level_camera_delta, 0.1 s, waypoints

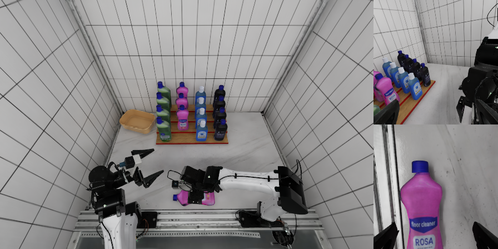R 15 784 235, -31 94 11, 3 -11 99, 92. L -127 544 267, 87 -3 49, 49 14 -86, 91. Camera 889, 0 76 64, 100 1 0

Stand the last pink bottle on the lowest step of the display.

R527519487494497485501 L500500500500501500501
